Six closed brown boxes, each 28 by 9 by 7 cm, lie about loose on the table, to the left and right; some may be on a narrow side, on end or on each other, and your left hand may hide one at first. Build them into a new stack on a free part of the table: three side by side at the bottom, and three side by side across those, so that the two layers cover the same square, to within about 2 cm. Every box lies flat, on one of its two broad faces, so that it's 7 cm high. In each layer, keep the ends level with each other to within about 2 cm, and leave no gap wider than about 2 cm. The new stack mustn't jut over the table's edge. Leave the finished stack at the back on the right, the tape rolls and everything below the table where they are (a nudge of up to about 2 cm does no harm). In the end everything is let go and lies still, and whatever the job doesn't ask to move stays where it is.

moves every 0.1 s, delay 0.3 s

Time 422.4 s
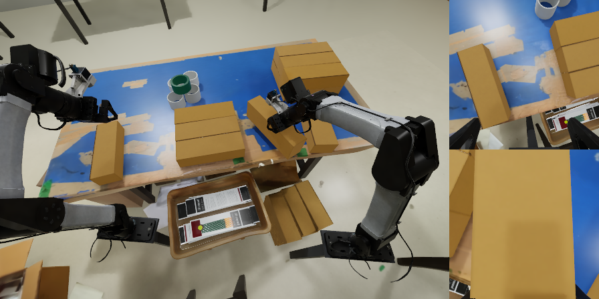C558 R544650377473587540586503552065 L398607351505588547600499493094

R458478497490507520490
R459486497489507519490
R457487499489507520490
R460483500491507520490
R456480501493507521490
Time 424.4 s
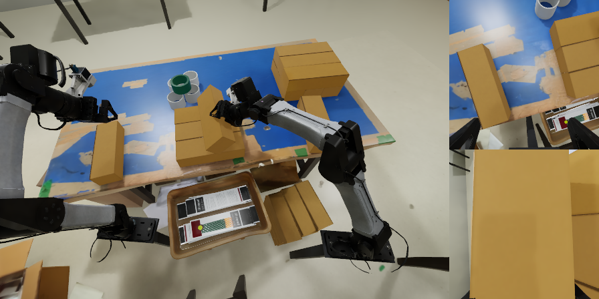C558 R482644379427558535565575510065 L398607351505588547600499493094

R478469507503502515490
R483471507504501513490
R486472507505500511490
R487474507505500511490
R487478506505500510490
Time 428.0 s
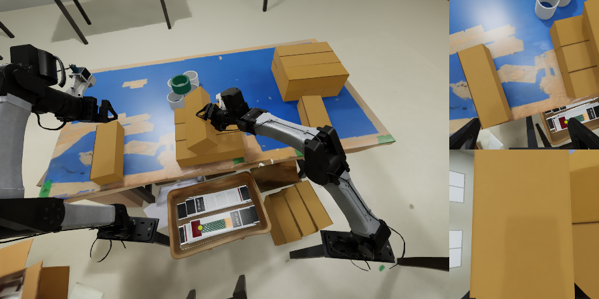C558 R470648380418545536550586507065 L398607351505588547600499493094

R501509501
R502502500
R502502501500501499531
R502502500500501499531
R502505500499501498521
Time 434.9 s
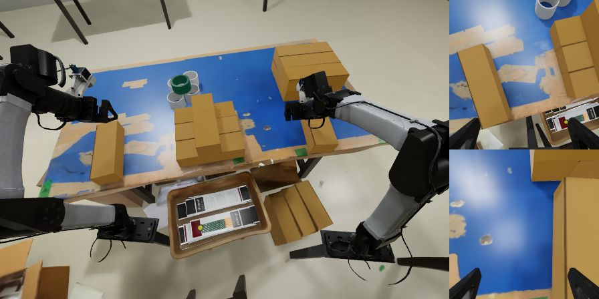C558 R572647386499580560600495507094 L398607351505588547600499493094

R533501507505504487500
R528500507505503489500
R522498507505503491500
R517500505504503493500
R514502504503503495500
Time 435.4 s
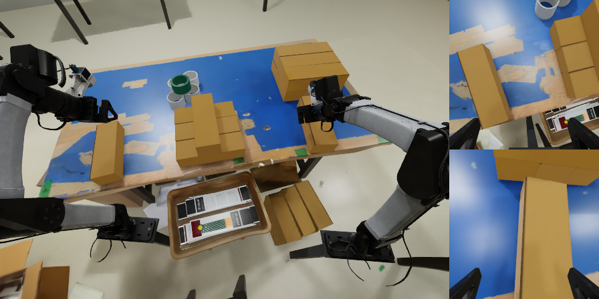C558 R587649386515576563597478504094 L398607351505588547600499493094

R512504503502503496500
R512505502501503497500
R512505502501504497500
R512505502501504497500
R510505502501503497500
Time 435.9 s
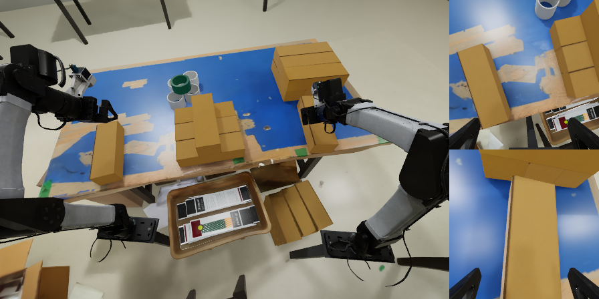C558 R591650386519574564596473503094 L398607351505588547600499493094

R508504502501503498500
R506502503502503498500
R505501503502503498500
R505501503502503498500
R504500503501502498500
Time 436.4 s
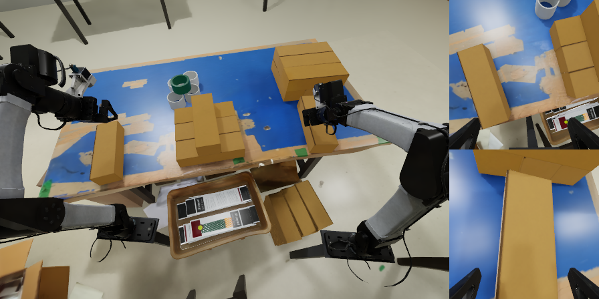C558 R593651386520574564596472502094 L398607351505588547600499493094

R504501502
R502502502
R501502501
R501503501
R500503501
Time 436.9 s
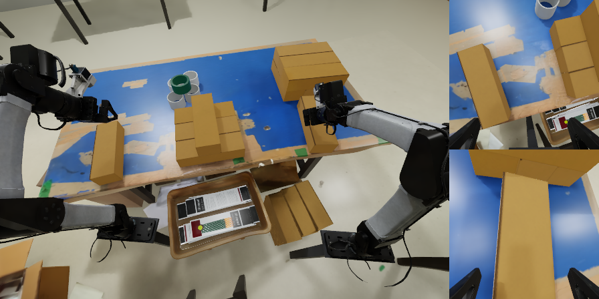C558 R594651387522573565596470500094 L398607351505588547600499493094

R500503501
R500503500
R500503500
R500503500
R500503500
R500503500
R500518501498500499500
R501532502497500498500
R501543500497500498500
R502546497497500499500
R507531497
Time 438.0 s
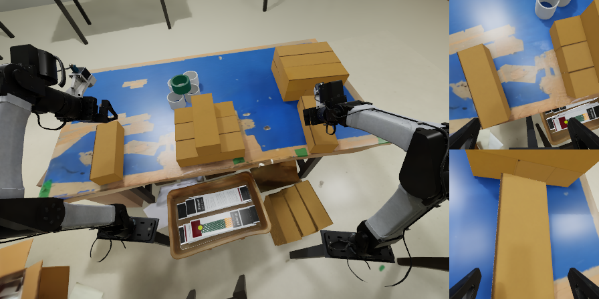C558 R594656387523573564595470500094 L398607351505588547600499493094

R513516500501499500500
R514502503503499503500
R512500500502498506500
R505500499502497514500
R505499499502498519500
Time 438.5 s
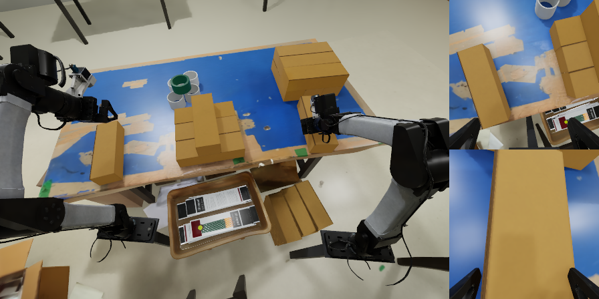C558 R598666387525574562595469500094 L398607351505588547600499493094

R506507497501499522500
R507515495499500523500
R506516494499501518500
R505516494498502512500
R502513495498501507481
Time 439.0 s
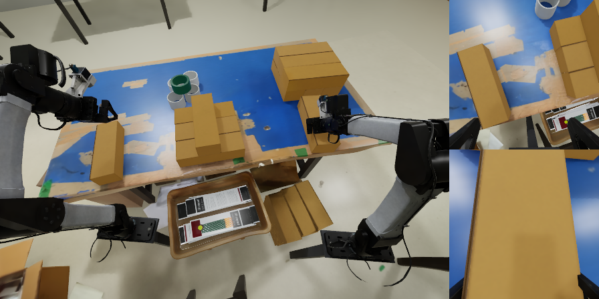C558 R601670387506578563600492501095 L398607351505588547600499493094

R501511495498501504481
R502510495498502502487
R502510494498502502487
R502510494498502502488
R502489497500502502490
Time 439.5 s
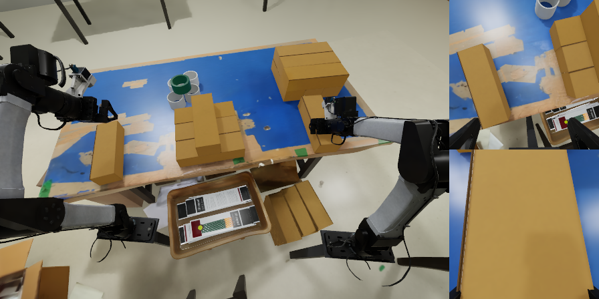C558 R602671387501578563600498501089 L398607351505588547600499493094

R501467500502501502490
R502456500502501502490
R501446500502501502490
R500449502504501502490
R498453507507500502490
R497456511510500501490
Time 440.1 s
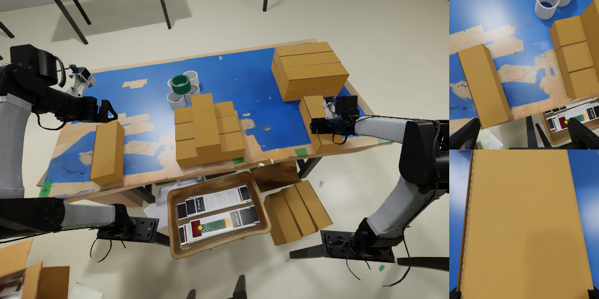C558 R603669384501581558600498500089 L398607351505588547600499493094

R497457513511500501490
R496458514511500501490
R497457514511500501490
R497459515512499501490
R496465515511499501490
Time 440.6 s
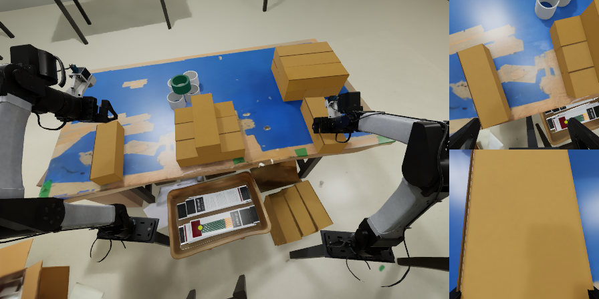C558 R603667383502583556600499499089 L398607351505588547600499493094

R497478511508499501490
R498492507504499500490
R499502503
R499504501
R499504501
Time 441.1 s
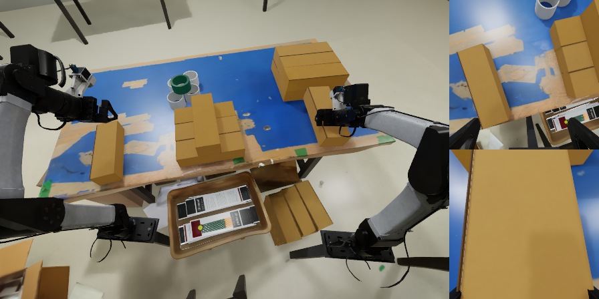C558 R603657387501577564600499498089 L398607351505588547600499493094

R499504501
R500504501
R500505500
R500505500
R499505499
R500505499
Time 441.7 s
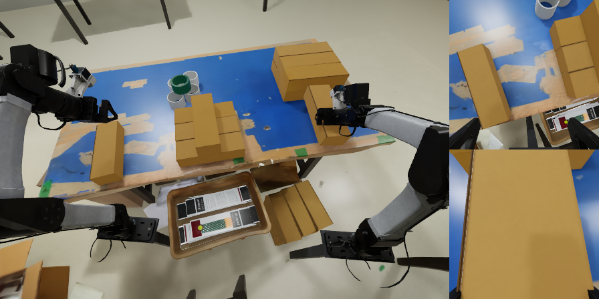C558 R603656387501576564600500499089 L398607351505588547600499493094

R500505499
R491503498498501501490
R482500496498502502490
R469497495498501502490
R459493495498501503490
R460491495497501502490
R462488496498502502490
R464487497499503502490
R464490496498504502490
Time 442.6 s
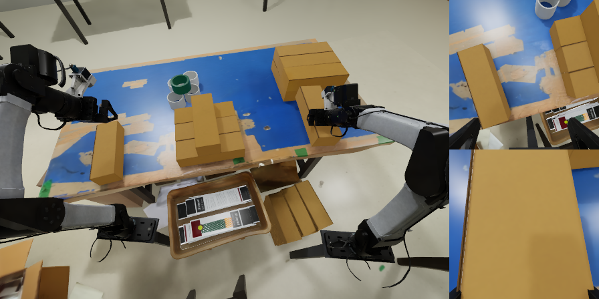C558 R588655386496577563600503503089 L398607351505588547600499493094

R475495495497504501490
R475496495497504500490
R473497495497504500490
R468496495497504500490
R473496496497503500490
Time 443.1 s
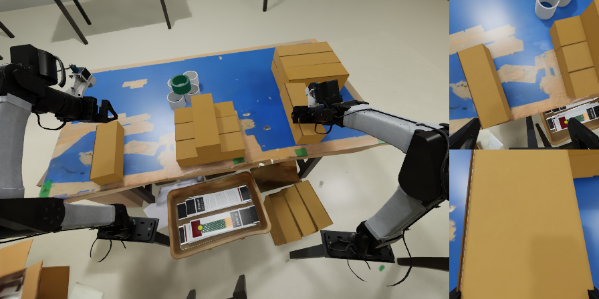C558 R574651386491576564600507505089 L398607351505588547600499493094

R472495496497502500490
R473495496497503499490
R468495496498503499490
R476497495498503499490
R473497494498502499490
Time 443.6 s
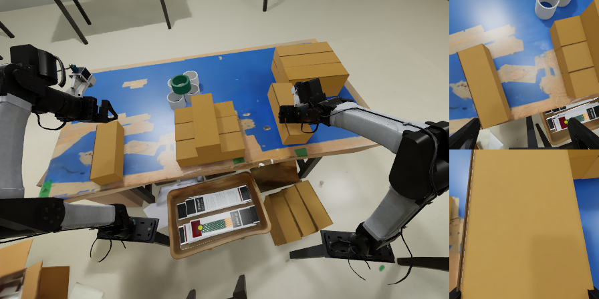C558 R560649385489577563599509506089 L398607351505588547600499493094

R473497495497503499490
R468495497498503499490
R476496496498503498490
R475497494498503498490
R474498494497503498490
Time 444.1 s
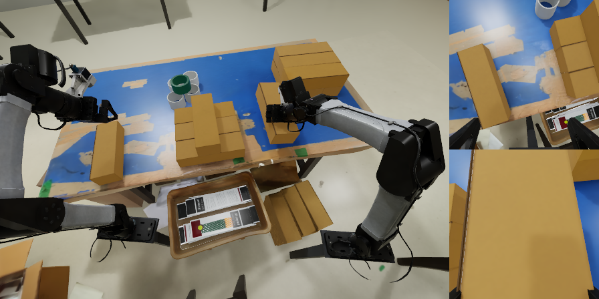C558 R543646384484577562599512510089 L398607351505588547600499493094

R470497496498504498490
R477498496498503498490
R476499494498503498490
R476499495498503497490
R470498496498503497490
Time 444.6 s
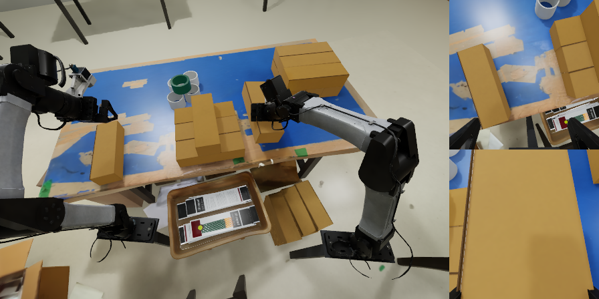C558 R528645383480577561598515512089 L398607351505588547600499493094

R477499496498503497490
R479501494498502497490
R484502494498503497490
R485502497499503497490
R487502498499503497490
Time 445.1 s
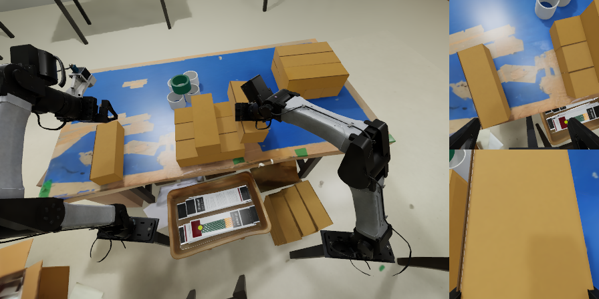C558 R515643383477577560597518514089 L398607351505588547600499493094

R490502497499503496490
R494502497500503496490
R498503498500503496490
R500503498500504496490
R499503500501504496490
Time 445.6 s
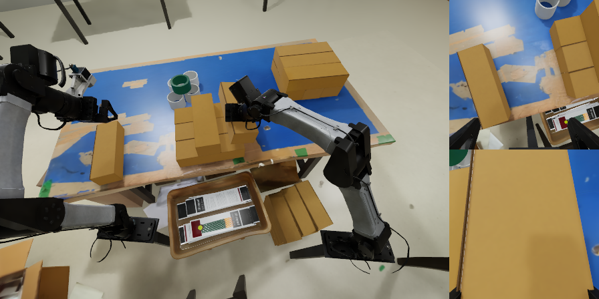C558 R506643383475576560597520516089 L398607351505588547600499493094

R498503500501503496490
R498503499501503496490
R500502498501503496490
R503501498501503496490
R506500499500504496490
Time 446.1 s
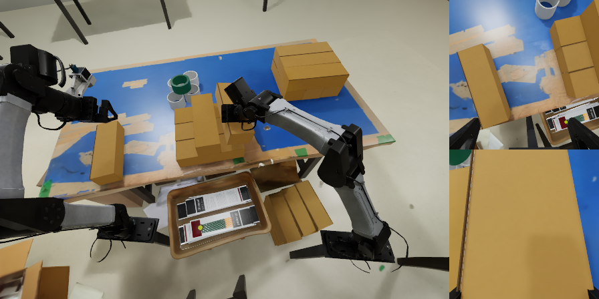C558 R503644383474576560597520516089 L398607351505588547600499493094

R507500500501504496490
R507500500501504496490
R508501499501504496490
R507501499500503497490
R505501499500502497490
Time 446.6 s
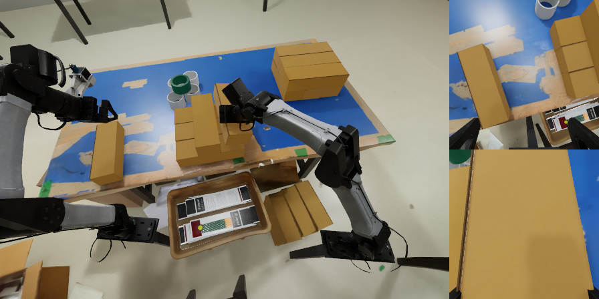C558 R502644383475576560597519516089 L398607351505588547600499493094

R503501498
hold
hold
hold
hold
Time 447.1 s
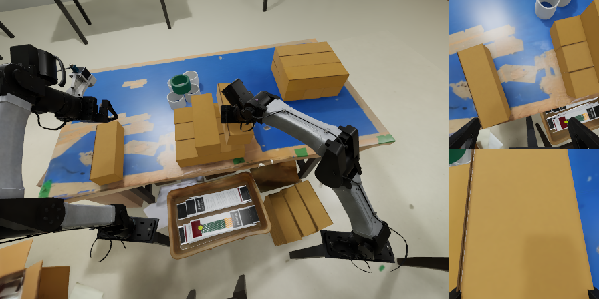C558 R504645382479577561598516514089 L398607351505588547600499493094

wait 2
R492503500500500501490
R484508499500501502490
R481516499
R482525498500500502490
R489528498
R496526501500500501490
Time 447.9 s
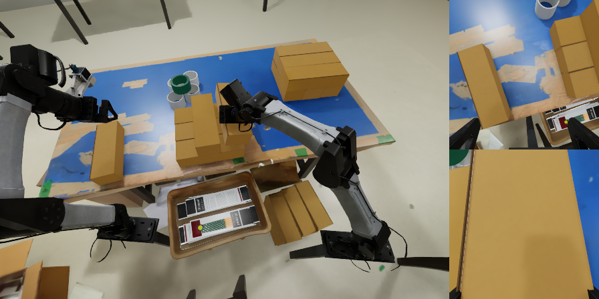C558 R500646382478576561598517513089 L398607351505588547600499493094

R500521502499501500490
R501514503
R501513502499501500514
R501514502499501500507
R501514502499501500505
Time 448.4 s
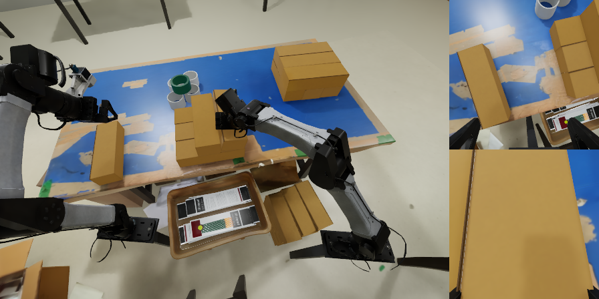C558 R498652381478576561598517514089 L398607351505588547600499493094

R504518499497500498500
R506521496495500497500
R506523494494499496500
R505505493495497503500
R504485493495494510500
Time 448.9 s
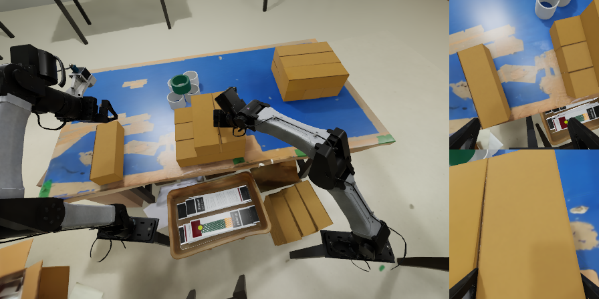C558 R497650383476573565597520513094 L398607351505588547600499493094

R505480493495495513500
R506478493494496513500
R500479494496498510500
R495480494498498507500
R492481495500499505500
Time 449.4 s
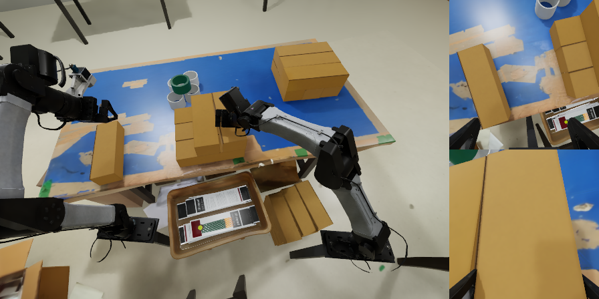C558 R498649382469573560595528515094 L398607351505588547600499493094

R493481495500499505500
R495481497500499505500
R494481497500499504500
R494481497500499504500
R494481497500499504500
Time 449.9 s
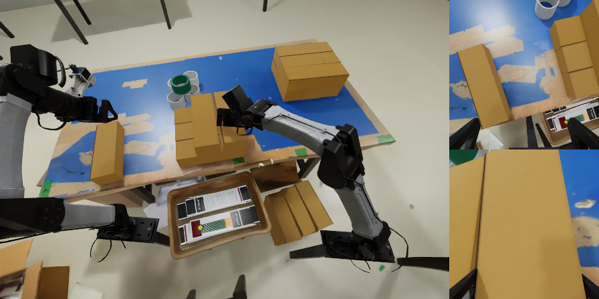C558 R498649382468574560595529514094 L398607351505588547600499493094

R495484498501499504500
R496489497500498503500
R496491497500498502500
R497491497
R497491498
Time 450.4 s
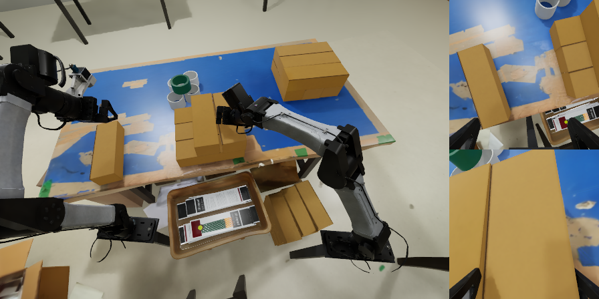C558 R498647382467573560594531513094 L398607351505588547600499493094

R498493498
R498493499
R499494499
R499495499
R499497500
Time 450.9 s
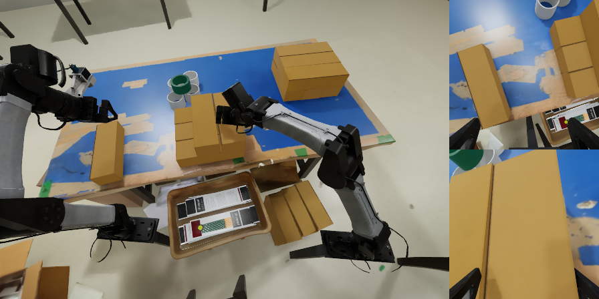C558 R498646381466573559594532514094 L398607351505588547600499493094

hold
hold
hold
hold
hold
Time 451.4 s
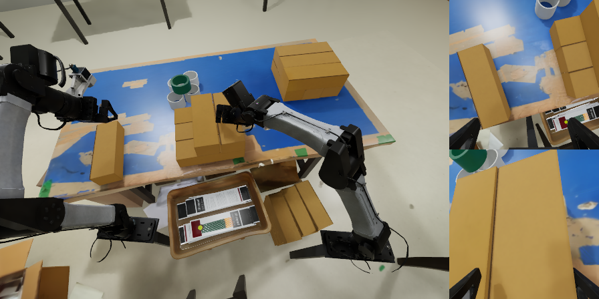C558 R497644381465572559593533514094 L398607351504588547600499493094

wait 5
R505494499 L490505505500497503500
R510487498499499498500 L480511510500494506500
R514481498 L471521514499491509500
R518474498 L466529516498489510500
R522473499 L464531516499489511500
R531477497498501497500 L464531516499488511500
R540485494498502495500 L463531516500488511500
R549493493497503493500 L463531517500488510500
R544503495496503493500 L470523514501490508500
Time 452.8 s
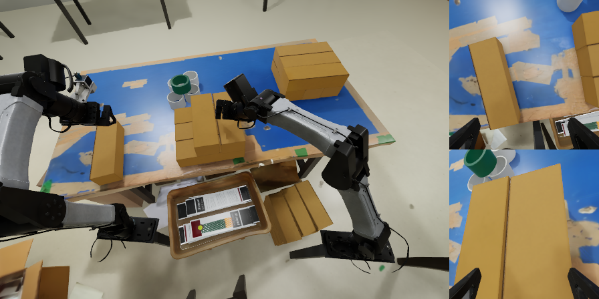C558 R499632379461570560592536518094 L387619355490590542599509504094

R544508493495503492500 L471523513501490508500
R547512489494503491500 L472526513500490509500
R553514484493503489500 L468533512499489509500
R546511488494503491500 L473527510499491507500
R547508488494503491500 L474526509499491507500
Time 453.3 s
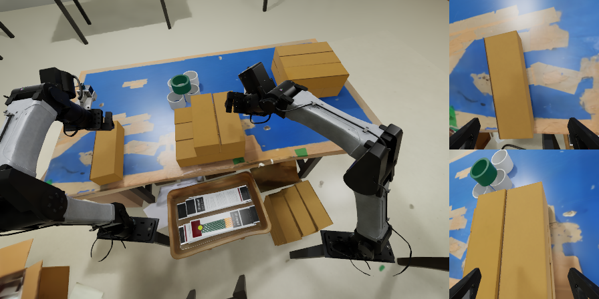C558 R510627376463570561593534516094 L378630358479590539598517513094

R550510486493503490500 L475525509500491507500
R556514481491504489500 L474532508499491507500
R547516485492503490500 L479527505499492506500
R547514484492503490500 L484522502499494504500
R548514483492502490500 L488517501499495503500
